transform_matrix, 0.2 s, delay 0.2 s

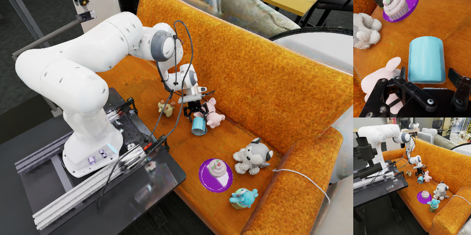R 512 -36 49, -24 -68 -70, -63 65 -42, 88. Camera 1 -451 1056, 35 43 -83, 78 -63 0
matrix: -0.739 -0.630 -0.239 0.512 -0.340 0.654 -0.676 -0.036 0.582 -0.418 -0.697 0.049; gripper: 0.088

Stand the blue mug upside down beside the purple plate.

matrix: -0.749 -0.620 -0.231 0.509 -0.340 0.660 -0.670 -0.052 0.568 -0.423 -0.706 0.027
